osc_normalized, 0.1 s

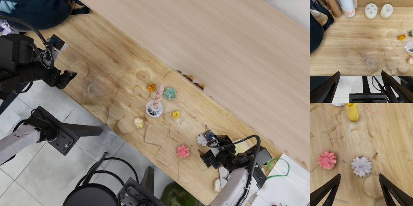R 350 -300 46, 12 48 -87, 97 -25 0, 84. L 250 288 194, 51 -1 -86, -1 -100 0, 91. Camera 261 -98 868, 11 8 -99, 60 -80 0

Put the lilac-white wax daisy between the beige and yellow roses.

[0.012, 0.019, -0.031, -0.003, -0.008, 0.003, -0.85, 0.000, 0.000, 0.000, 0.000, 0.000, 0.000, -1.00]
